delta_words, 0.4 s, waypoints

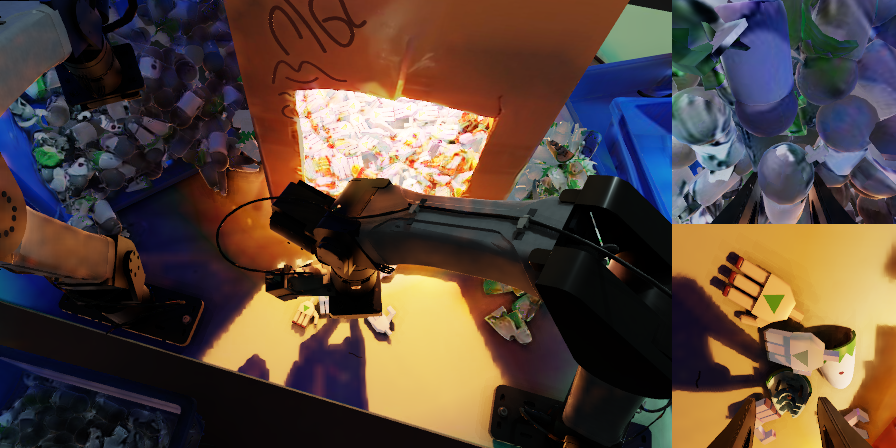R 23 684 210, 2 100 -1, -5 1 100, 45. L -338 590 498, -22 91 35, 92 8 38, 34. Camera 717, 0 90 43, 100 0 0

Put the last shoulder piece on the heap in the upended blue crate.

R right 3 down 19 away 3 tipaway 1 tipright 1 open 1 L down 2 ccw 1 close 5
